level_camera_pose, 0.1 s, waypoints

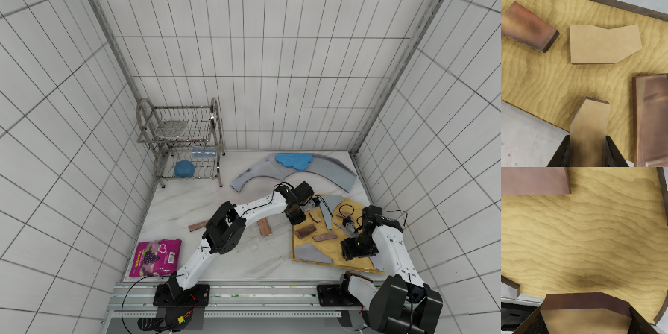R 397 828 243, -1 100 -5, 99 2 16, 61. L 207 836 402, 36 93 12, 32 -1 -95, 31. Camera 892, 0 77 64, 100 0 0
R599707311499600495599502516061 L552709350536593512532499405031

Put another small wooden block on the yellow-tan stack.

R600711311500600500598499519019 L555711351538592513534500406000
